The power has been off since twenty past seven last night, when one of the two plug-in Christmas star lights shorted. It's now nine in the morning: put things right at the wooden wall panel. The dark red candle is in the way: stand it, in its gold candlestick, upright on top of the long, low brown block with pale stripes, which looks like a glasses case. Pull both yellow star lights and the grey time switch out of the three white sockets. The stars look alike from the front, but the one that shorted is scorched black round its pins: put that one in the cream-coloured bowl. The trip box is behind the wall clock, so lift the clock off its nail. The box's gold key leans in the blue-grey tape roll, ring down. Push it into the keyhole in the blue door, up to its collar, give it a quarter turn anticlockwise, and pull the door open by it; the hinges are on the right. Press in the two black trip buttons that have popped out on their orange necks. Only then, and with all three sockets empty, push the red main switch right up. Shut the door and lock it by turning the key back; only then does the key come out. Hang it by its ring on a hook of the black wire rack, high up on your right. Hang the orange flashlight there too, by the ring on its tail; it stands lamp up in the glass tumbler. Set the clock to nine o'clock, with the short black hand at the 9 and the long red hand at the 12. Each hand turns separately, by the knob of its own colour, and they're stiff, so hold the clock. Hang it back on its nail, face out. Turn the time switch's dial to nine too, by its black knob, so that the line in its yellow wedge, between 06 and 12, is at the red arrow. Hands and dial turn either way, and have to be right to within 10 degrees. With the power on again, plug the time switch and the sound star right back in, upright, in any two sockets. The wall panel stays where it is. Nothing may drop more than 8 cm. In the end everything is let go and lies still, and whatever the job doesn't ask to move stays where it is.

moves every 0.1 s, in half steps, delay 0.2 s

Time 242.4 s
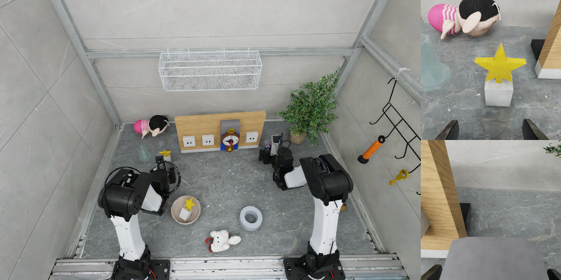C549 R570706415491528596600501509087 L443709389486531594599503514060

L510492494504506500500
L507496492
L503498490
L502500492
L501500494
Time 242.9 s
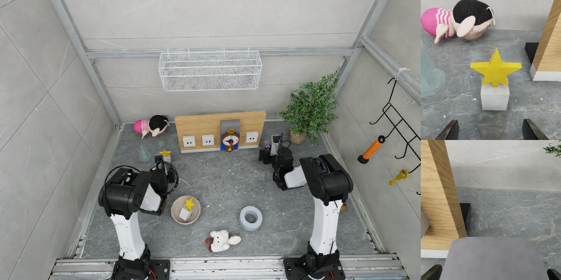C549 R570706415491528596600501509087 L445708390490529595599502510060

hold
hold
hold
hold
hold
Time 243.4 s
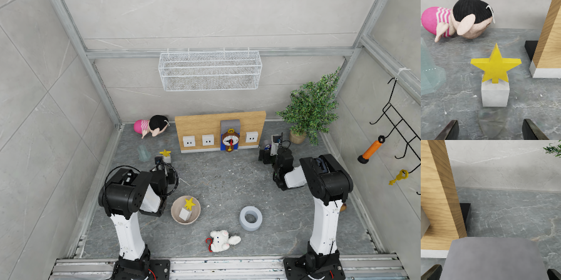C549 R570706415491528596600501509087 L445708389490529595600502510060

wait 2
R500498500500500500491
R500500500500498500491
R500500500500498500482
R500500500500500500482
R500500500500500500482
R500498500500500500484
R500498500500500500486
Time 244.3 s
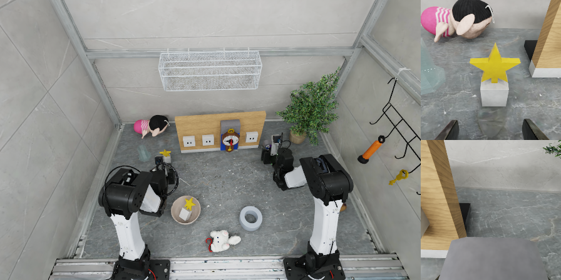C549 R570706415491528596600501509062 L445708389490529595600502510060

R500500500500500500491
R500498500500500500491
R500500500500500500491
hold
hold
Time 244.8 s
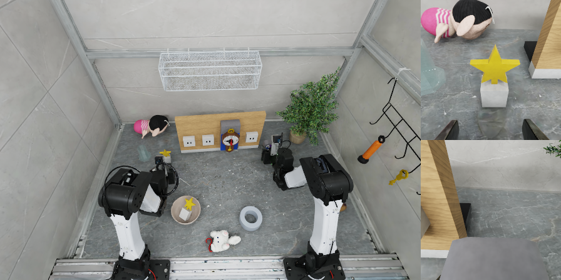C549 R570706415491528596600501509062 L445708389490529595600502510060

hold
R501476491
R501454482
R492434461
R485416441
R464412422506500501490
R446424409508502502490
R431440428505502503490
R433450452505506503490
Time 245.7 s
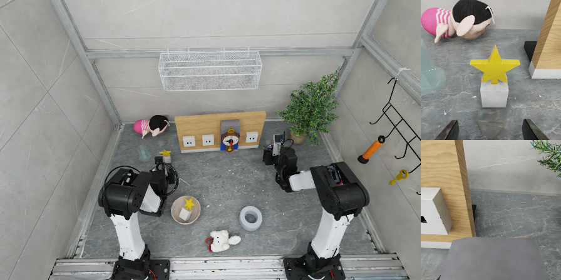C549 R566695404490529595599500511062 L445708389490529595600502510060

R438452495505510503490
R441448519507512504490
R458444541510512506490
R476458546509510505490
R497484542502508504490
